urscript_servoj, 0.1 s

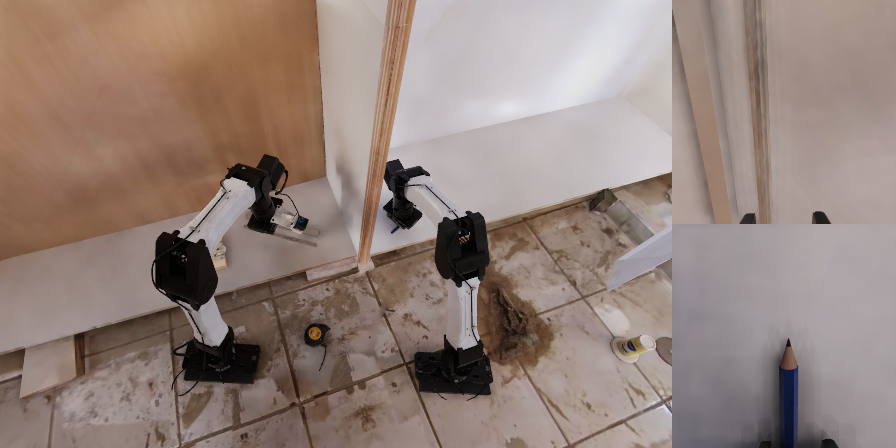R joints 20 123 104 -68 10 65, 409 -189 91, 11 -14 -98, -70 -71 2, 24. L joints -18 100 90 -73 1 86, 329 200 170, 11 -4 -99, -96 25 -12, 27. Camera -184 4 992, 54 1 -84, 4 -100 1
servoj([0.3555, 2.1442, 1.8098, -1.1856, 0.1686, 1.1266]) # right
rq_move(191) # right
servoj([-0.3162, 1.7437, 1.5759, -1.2808, 0.0102, 1.5063]) # left
rq_move(182) # left

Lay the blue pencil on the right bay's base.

servoj([0.3543, 2.1286, 1.8423, -1.2289, 0.1538, 1.1209]) # right
rq_move(190) # right
rq_move(180) # left
